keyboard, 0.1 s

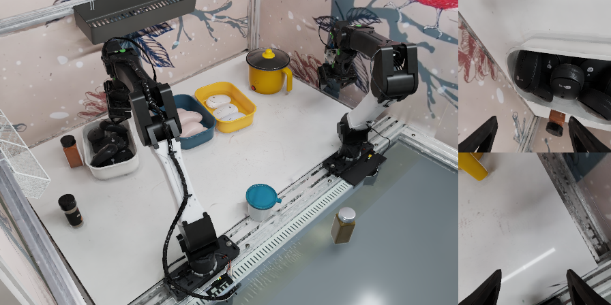R 355 725 1120, -5 95 32, 99 0 14, 74. L -367 703 953, -40 88 24, 26 36 -90, 80. Camera 859, 0 68 73, 100 1 0

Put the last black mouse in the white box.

-
